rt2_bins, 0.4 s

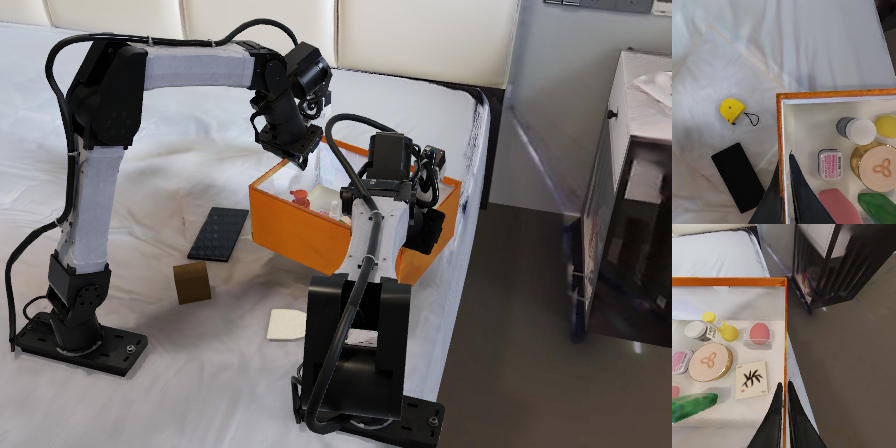R 242 -244 158, 73 -19 -66, -27 -96 -2, 4. L 400 6 141, 39 -8 -92, -27 -96 -3, 4. Camera -589 -366 787, 77 24 -60, 29 -96 -1

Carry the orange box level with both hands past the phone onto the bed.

0 128 128 130 128 127 129 255 128 128 128 128 128 128 255
